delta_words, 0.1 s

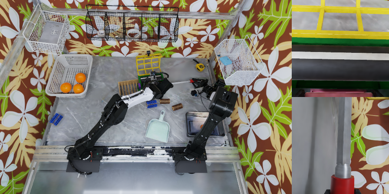R 358 913 649, -66 20 72, -5 -97 23, 24. L 63 906 616, -16 57 80, 98 1 20, 72. Camera 981, 2 87 49, 100 -2 0

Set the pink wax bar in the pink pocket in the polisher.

R right 0 tipaway 0 close 6 L down 4 near 1 tipnear 1 close 6
